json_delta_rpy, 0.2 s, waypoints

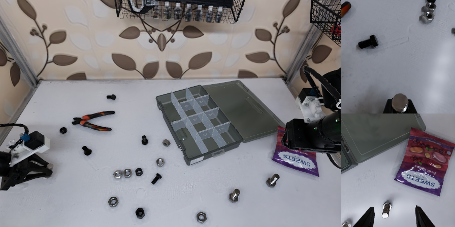R 296 -345 142, 40 -6 -91, -14 -99 0, 49. L 281 320 55, 22 -63 -75, -92 -39 6, 15. Camera 10 -13 571, 68 -2 -74, -3 -100 0

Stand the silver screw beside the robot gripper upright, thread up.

{"right": {"position": {"x": 0.2, "y": 0.0, "z": 0.2}, "rotation": {"roll": 0.0, "pitch": 0.1, "yaw": 0.0}}, "left": {"position": {"x": -4.7, "y": -3.0, "z": 23.9}, "rotation": {"roll": -12.4, "pitch": -8.2, "yaw": 9.5}, "grip": 0.00}}
